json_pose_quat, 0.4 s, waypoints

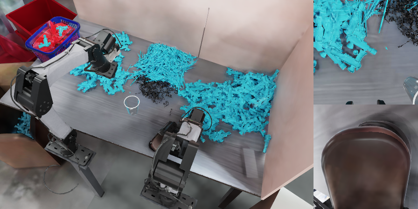R 216 -119 48, 12 61 -79, -22 -76 -62, 65. L 336 202 170, 36 1 -93, 1 -100 0, 25. Camera -234 -290 1001, 51 24 -83, 42 -91 0
{"right": {"position": [0.216, -0.119, 0.048], "rotation": [0.326, -0.937, 0.123, -0.022], "gripper": 0.065}, "left": {"position": [0.336, 0.202, 0.170], "rotation": [0.002, -0.983, -0.006, -0.181], "gripper": 0.025}}

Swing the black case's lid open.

{"right": {"position": [0.219, -0.119, 0.062], "rotation": [0.502, -0.859, 0.083, -0.060], "gripper": 0.058}, "left": {"gripper": 0.024}}
